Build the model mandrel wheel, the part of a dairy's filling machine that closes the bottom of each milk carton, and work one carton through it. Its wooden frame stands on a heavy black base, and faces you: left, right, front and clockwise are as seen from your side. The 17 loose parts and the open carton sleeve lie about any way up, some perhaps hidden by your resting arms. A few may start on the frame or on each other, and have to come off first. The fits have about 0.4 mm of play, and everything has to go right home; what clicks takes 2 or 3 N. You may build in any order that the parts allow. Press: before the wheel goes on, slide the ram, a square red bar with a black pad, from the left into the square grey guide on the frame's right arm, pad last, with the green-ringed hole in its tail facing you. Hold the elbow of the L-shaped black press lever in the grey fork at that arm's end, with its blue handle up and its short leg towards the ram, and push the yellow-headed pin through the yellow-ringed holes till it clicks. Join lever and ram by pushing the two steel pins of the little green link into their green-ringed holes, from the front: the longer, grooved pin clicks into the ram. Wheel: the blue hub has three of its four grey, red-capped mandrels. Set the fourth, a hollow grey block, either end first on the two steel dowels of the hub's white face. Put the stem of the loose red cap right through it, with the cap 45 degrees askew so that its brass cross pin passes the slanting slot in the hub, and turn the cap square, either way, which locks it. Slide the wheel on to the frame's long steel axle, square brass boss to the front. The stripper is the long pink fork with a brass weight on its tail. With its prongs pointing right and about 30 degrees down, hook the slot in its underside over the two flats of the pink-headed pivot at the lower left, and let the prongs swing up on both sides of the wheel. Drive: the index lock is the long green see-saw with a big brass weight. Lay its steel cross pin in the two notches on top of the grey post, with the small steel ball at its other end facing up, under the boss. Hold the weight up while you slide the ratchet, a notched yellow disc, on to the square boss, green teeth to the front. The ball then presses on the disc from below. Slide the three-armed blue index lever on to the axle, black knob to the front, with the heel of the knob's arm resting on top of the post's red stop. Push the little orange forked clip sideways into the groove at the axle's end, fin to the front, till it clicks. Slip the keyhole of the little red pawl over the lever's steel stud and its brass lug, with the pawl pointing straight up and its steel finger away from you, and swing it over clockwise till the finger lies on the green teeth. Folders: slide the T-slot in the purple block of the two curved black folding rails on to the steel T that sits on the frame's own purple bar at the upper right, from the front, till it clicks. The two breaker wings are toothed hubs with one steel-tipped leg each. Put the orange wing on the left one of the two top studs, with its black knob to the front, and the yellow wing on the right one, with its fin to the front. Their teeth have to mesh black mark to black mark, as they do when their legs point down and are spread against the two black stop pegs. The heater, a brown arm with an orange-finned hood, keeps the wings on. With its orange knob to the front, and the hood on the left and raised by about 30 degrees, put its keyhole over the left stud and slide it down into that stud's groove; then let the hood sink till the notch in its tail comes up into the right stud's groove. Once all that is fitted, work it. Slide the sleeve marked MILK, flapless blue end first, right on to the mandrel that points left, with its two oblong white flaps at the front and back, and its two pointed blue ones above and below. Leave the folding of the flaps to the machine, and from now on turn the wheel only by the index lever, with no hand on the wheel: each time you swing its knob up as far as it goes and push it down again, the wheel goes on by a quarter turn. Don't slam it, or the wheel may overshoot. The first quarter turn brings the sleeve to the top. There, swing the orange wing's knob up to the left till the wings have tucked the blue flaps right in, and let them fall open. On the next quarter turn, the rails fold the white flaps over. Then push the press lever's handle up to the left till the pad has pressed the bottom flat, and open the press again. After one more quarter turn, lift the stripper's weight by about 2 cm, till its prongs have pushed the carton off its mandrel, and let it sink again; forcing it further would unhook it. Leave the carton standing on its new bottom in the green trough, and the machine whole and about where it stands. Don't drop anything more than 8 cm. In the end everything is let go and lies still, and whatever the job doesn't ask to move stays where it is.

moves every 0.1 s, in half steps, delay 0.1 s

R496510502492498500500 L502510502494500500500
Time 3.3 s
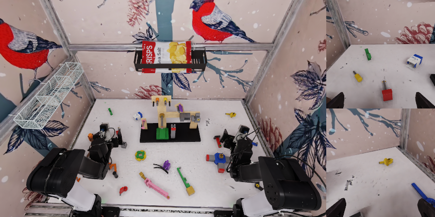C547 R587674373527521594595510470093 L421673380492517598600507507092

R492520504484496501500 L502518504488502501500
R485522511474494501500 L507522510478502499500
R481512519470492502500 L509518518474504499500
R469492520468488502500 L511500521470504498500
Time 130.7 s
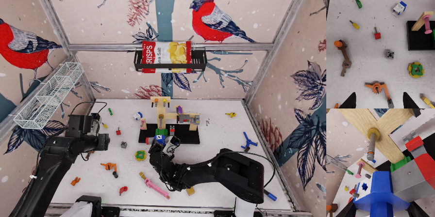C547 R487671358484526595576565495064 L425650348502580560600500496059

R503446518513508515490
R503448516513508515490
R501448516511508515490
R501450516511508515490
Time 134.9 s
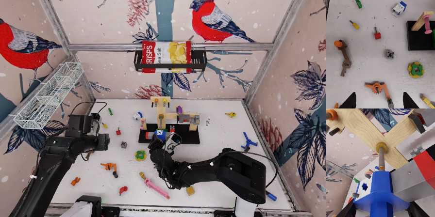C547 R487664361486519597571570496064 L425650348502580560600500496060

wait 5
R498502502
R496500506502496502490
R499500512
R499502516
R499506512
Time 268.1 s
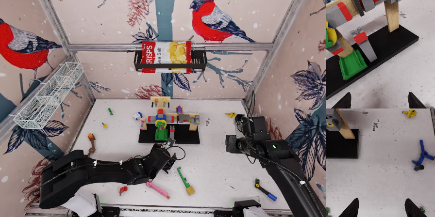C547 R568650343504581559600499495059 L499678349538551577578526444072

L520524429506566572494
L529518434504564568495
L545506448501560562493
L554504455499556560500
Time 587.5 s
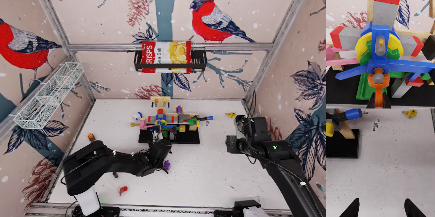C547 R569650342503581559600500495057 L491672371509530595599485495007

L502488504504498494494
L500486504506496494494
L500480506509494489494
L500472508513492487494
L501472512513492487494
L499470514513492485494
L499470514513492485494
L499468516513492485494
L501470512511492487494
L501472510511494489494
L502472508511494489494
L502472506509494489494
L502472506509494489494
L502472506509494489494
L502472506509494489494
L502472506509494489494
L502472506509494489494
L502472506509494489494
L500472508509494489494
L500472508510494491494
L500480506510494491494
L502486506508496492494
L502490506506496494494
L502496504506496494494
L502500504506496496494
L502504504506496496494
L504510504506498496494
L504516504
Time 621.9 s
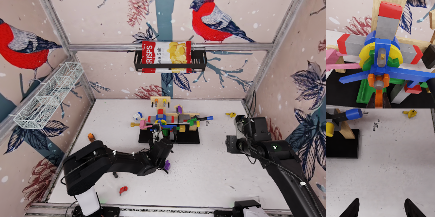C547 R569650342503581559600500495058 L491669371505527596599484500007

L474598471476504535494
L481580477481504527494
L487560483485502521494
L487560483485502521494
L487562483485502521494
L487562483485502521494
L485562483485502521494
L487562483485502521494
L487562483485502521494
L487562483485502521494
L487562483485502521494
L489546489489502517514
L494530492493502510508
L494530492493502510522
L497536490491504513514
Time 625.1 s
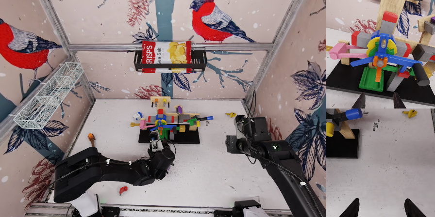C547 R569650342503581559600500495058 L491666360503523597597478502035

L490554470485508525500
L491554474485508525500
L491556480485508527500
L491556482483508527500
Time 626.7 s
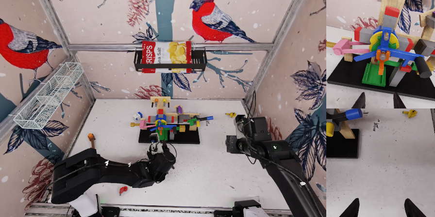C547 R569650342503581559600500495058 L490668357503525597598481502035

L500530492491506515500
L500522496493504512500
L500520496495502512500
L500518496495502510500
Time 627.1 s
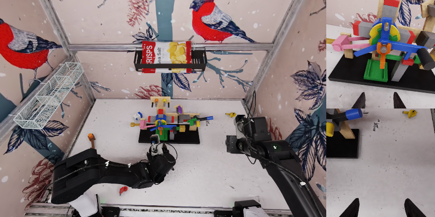C547 R569650342503581559600500495058 L489671356504527596599484500035

L500516498496502508500
L500516498496502508500
L500516498496502508500
L500514498496502508500
L500514498496502508500
L500516498496502508500
L500508500497504512500
L500502504495506516500
L501496510491514528500
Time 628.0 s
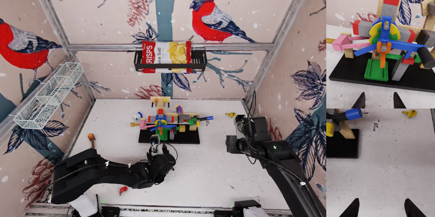C547 R569650342503581559600500495058 L489671356504528596599485500035

L499490514488518541500
L497478520485524551500
L497474522483528557500
L491474520479532563500
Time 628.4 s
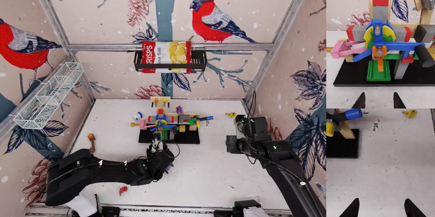C547 R569650342503581559600500495058 L489668358507533594600500493035

L487478517479536565500
L481478511477536565500
L478478505479538561500
L478478501479536557505
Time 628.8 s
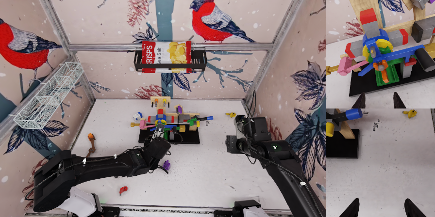C547 R569650342503581559600500495058 L487662362510542590595523478035

L476480497481536553505
L474482493481536551500
L471482489482536547500
L467480484482538547500
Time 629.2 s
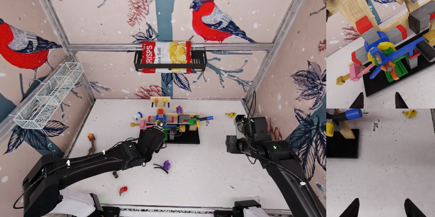C547 R569650342503581559600500495058 L483657362514551585583541462039

L467478480482540545500
L461474474480544547500
L456472466480548547500
L452472456479552549500
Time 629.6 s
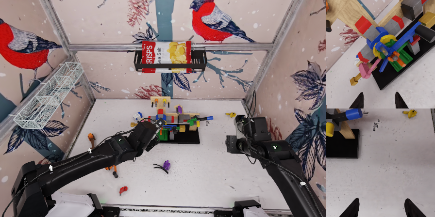C547 R569650342503581559600500495058 L477652360517559579566552447039

L447474449479554549500
L451506443471558554500
L457538436465560560500
L464584428453562567500
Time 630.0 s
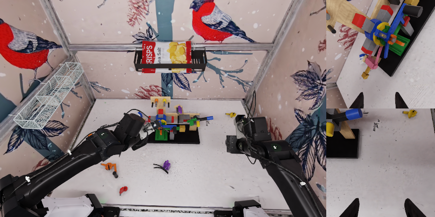C547 R569650342503581559600500495058 L469646355520569570540559430039

L468612422444564569500
L466618418437562567500
L459614414435562564500
L455596406433562558500
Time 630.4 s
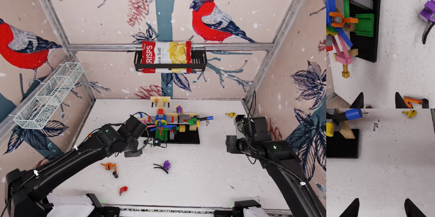C547 R569650342503581559600500495058 L464661345511588546499546411039

L449584403431560552500
L442574393424560548500
L438562385420560544500
L436550379416560540500
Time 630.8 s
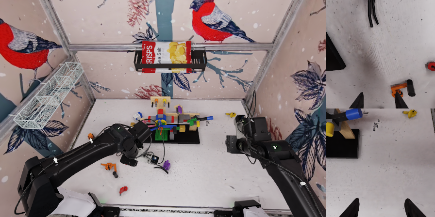C547 R569650342503581559600500495058 L458673334497598517465515407039

L433540375410558537500
L438538385419546530500
L442540395427536524500
L449532415447522519500
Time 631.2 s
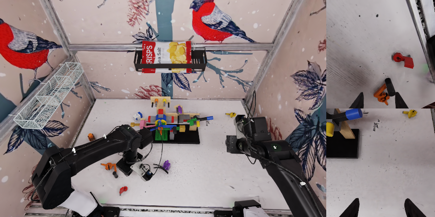C547 R569650342503581559600500495058 L452680322482598488443479421039

L458524432459512514500
L469510450470504510500
L478502461476502507500
L484496469480500507500
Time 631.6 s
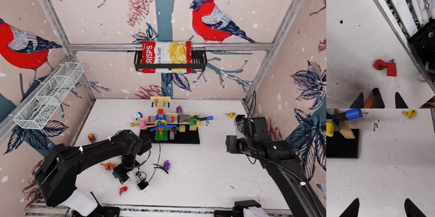C547 R569650342503581559600500495058 L448684316476594478438467428039

L484496471480498507500
L484496471480498507500
L484496471480498507500
L484496471482498507500
L484496471482498507500
L484496471480498507500
L484494471482498507500
L484494471482498507500
L484494471482498507500
L484494471482498507500
L484494471482498507500
L485494473482498507500
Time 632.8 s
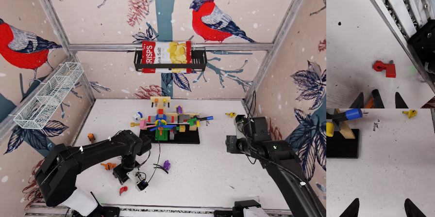C547 R569650342503581559600500495058 L448685315476594476438467429039

L485496477484498509500
L487496483488498507500
L489498489492498506500
L491496490494500504500
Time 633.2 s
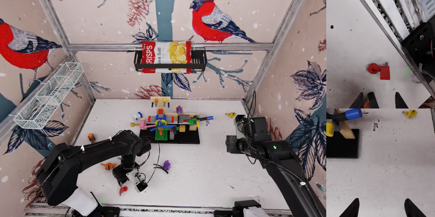C547 R569650342503581559600500495058 L447684313475593472439463430039

L491496490494500504500
L491496490494500504500
L491496490494500504500
L491496490494500504500
L491498490494500504500
L494498492494500504500
L496498494
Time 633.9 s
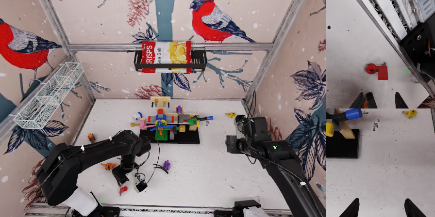C547 R569650342503581559600500495058 L446684313474592471439461431039

L496500496
hold
hold
hold
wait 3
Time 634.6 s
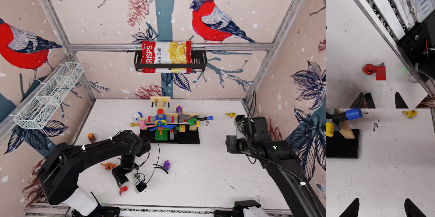C547 R569650342503581559600500495058 L446684312473592470439460431039

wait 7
L500508500500500498500
L500516500500500496500
L498528496
L498536496502500494500
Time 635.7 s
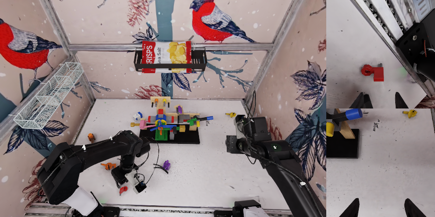C547 R569650342503581559600500495058 L445685311473591468440458432039

L500538498504500494500
L504528504506500492500
L506524508506500492500
L506520506506500494500
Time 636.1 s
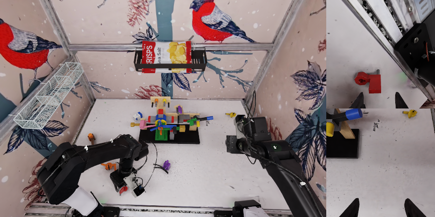C547 R569650342503581559600500495058 L443689309473590466440457433039

L504522504504500494500
L504520502504500496500
L504518502504500496500
L504516502
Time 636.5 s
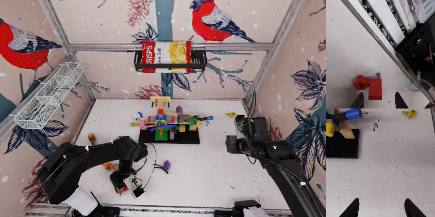C547 R569650342503581559600500495058 L442691309473590466440457433039

L502516502
L504512502
L506508506
L508506508506500496500
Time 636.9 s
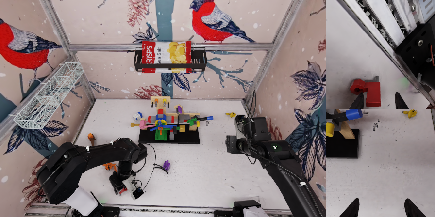C547 R569650342503581559600500495058 L442693308473590465440456433039

L508506508506500496500
L508506508504500496500
L508504506
L506504506
L506504506
L506504506
L506504506
L506504506
L506504506
L504504504
L502502504
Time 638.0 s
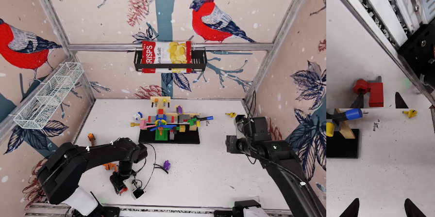C547 R569650342503581559600500495058 L442693308474591466440458432039

hold
L502502500502500500469
L502502500502500500469
L500500500502500500483
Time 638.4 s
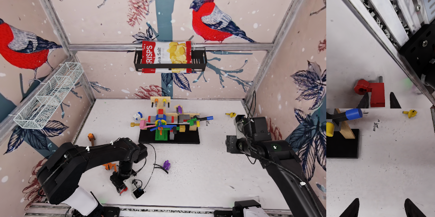C547 R569650342503581559600500495058 L442693309474591467440458432021

L500500502502500500493
L500500502502500500493
L500500500502500500493
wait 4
L498490498500500502490
L494478494498500502490
L500466504506494502490
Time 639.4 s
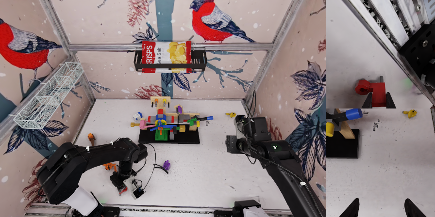C547 R569650342503581559600500495058 L442693308474591467440458432016

L505454512512490503490
L520460535528478501490
L529472549540468502490
L535488558548458499490
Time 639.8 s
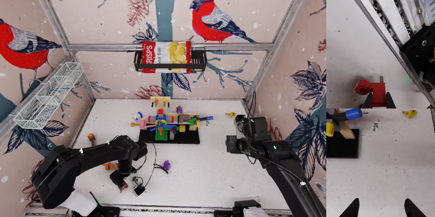C547 R569650342503581559600500495058 L444689311477593472443464426016

L544496568554452497490
L552496577558448491490
L558494583559444485490
L565486587561442479490
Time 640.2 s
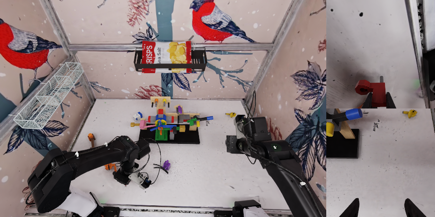C547 R569650342503581559600500495058 L449690317481597488460481410016

L569480587561440475490
L573472588558436469490
L575466588558434465490
L579456590558430457490
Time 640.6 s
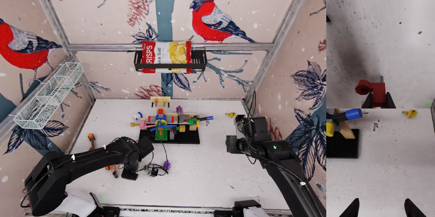C547 R569650342503581559600500495058 L456689326490599508485507401016

L585446592559426449490
L589434591557424441490
L589426589557424435490
L587418584550426431490
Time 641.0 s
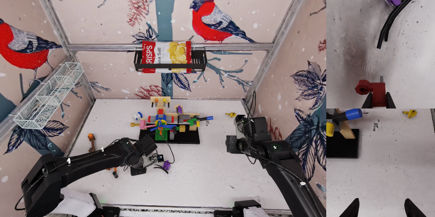C547 R569650342503581559600500495058 L466685334502596529520528406016

L584412578548428427490
L580406572542430424490
L578400568540432420490
L573392564536432414490
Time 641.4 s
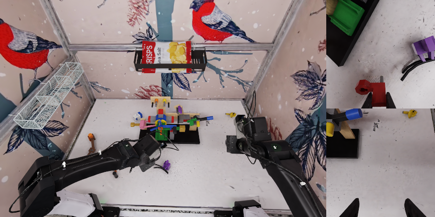C547 R569650342503581559600500495058 L476678342515586548556533424016

L571382560535432408490
L567374555531434402490
L565366551529434396490
L558358545526436390490
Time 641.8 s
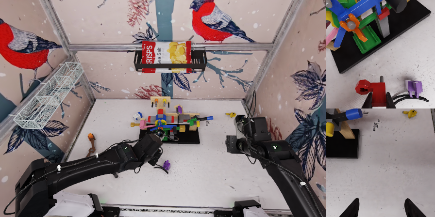C547 R569650342503581559600500495058 L484668347527572563584515447016

L554354539524438385490
L546360540522442385490
L538368540522444387490
L528398539520446395490
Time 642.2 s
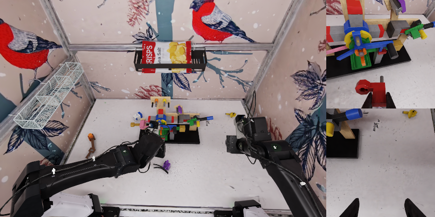C547 R569650342503581559600500495058 L492654351537552577593477471016

L522420537521448403490
L514442533519450409490
L508452532517452413490
L499450524517454413490
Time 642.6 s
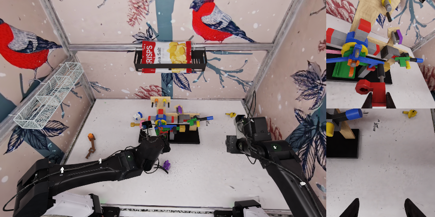C547 R569650342503581559600500495058 L496649354535534587583445488016

L493446520519456411490
L485450513519458409490
L478458507517458409490
L474462501515460407490
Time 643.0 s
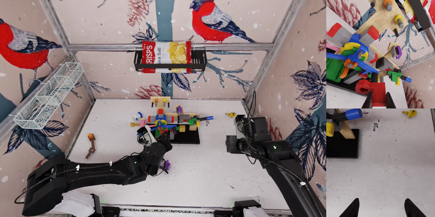C547 R569650342503581559600500495058 L496648356527519594563422498016

L470464500515462407490
L466472496513464409490
L462478492511468411490
L466482502510472423490
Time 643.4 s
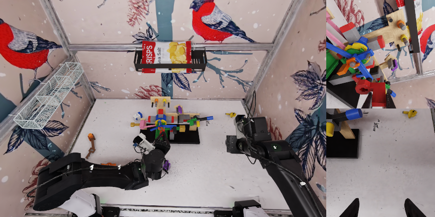C547 R569650342503581559600500495058 L493649356517507598533406501016

L469484514509478435490
L477484523507482452490
L481484525506486466490
L485482521505490476490
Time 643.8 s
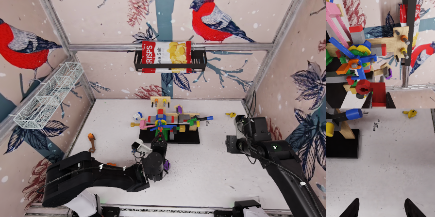C547 R569650342503581559600500495058 L490649357510502599510401501016

L491482513505492482490
L496480506505494484490
L496480504505494486490
L498482504505494486490
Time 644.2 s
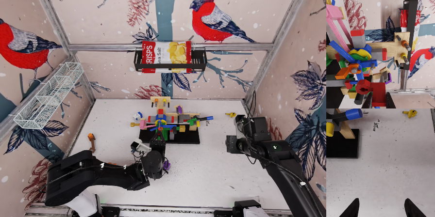C547 R569650342503581559600500495058 L489649358508502600507400501016

L498482504505496486490
L498482504505496488490
L496482504505494488490
L496482504505494488490
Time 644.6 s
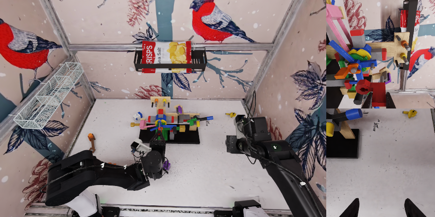C547 R569650342503581559600500495058 L489649358508501600506400501016

L496484504505494488490
L496484504503496490490
L496484504503496490490
L496484504503494490490
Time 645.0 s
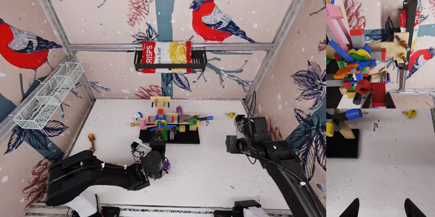C547 R569650342503581559600500495058 L489649358508501600505400501016

L496484504503494490490
L496484504503494490490
L496484504503494490490
L496484504503496490490
L496484504503496490490
L496484504503494490490
L496484504503494490490
L496484504503494490490
L496484504503494490490
L496484504503496490490
L496484504503496490490
L496484504503494490490
L496484504503494490490
L496484504503494490490
L496484504503494490490
L496484504503496490490
L496484504503496490490
L496484504503494490490
L496484504503494490490
L496484504503494490490
L496484504503494490490
L496484504503496490490
L496484504503496490490
L496484504503496490490
L496484504503494490490
L494484504503494490490
L496484504503494490490
L496484504503496490490
L498484504503496490490
L498484504503496490490
L498484504503496490490
L498484504503496490490
L498484504504496492490
L498484504504496492490
L498484504504496492490
L498484504504496492490
L498484504504496492490
L498484504504496492490
L500488502504498494490
L500494502
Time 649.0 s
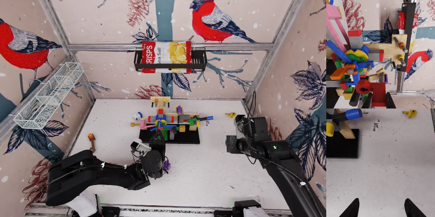C547 R569650342503581559600500495058 L488648359507500600503400500016

hold
hold
hold
hold
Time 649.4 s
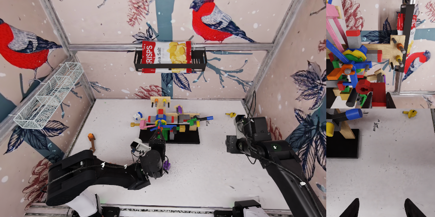C547 R569650342503581559600500495058 L488647359506499600501400499016

hold
hold
hold
hold
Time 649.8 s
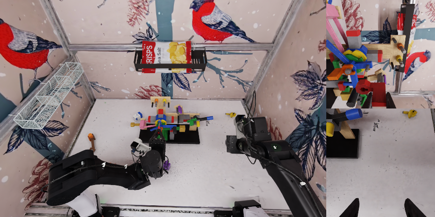C547 R569650342503581559600500495058 L488647359506499600501400499016

L502500502
L502502506
L503502510498500498490
L501500516
